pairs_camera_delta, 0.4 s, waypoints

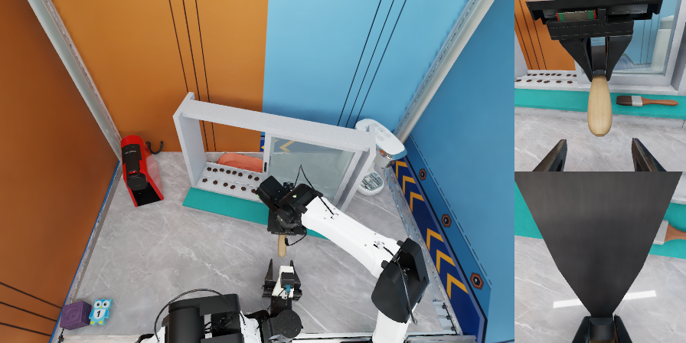R 79 169 826, -1 38 92, 100 9 -3, 20. L 70 268 785, 7 -77 64, 99 11 2, 54. Camera 901, 3 -62 -78

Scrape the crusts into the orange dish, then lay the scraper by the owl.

R: grip=-20 | L: position x=+4 y=-31 z=+17 rotation rx=-1.1 ry=+1.7 rz=-0.9 grip=-1
